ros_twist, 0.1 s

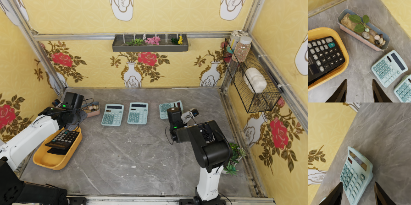R 448 -230 79, 85 -18 -49, -51 -50 -70, 50. L 345 287 186, 55 29 -78, 72 -64 27, 41. Camera -149 -120 859, 67 3 -75, 2 -100 -3

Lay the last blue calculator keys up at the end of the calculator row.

right_twist: {linear: {x: 0.010, y: 0.009, z: -0.013}, angular: {x: -0.03, y: -0.03, z: -0.12}}
right_gripper: {position: 0.050}
left_twist: {linear: {x: 0.000, y: 0.000, z: 0.000}, angular: {x: 0.00, y: 0.00, z: 0.00}}
left_gripper: {position: 0.041}
